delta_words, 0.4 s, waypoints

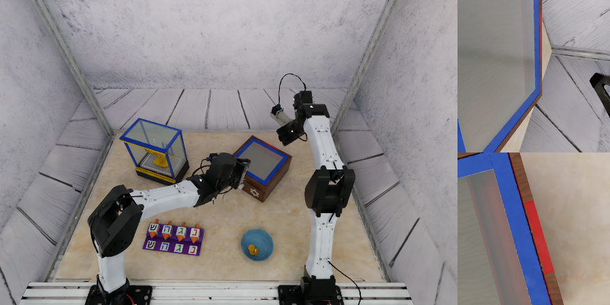R 208 686 660, -26 87 41, 81 -3 58, 0. L 62 696 533, 58 40 71, 25 -92 31, 35. Camera 879, 0 76 65, 100 0 0

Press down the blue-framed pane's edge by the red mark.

R left 9 down 10 away 5 ccw 2 tipleft 1 L left 5 down 6 near 2 ccw 1 open 1
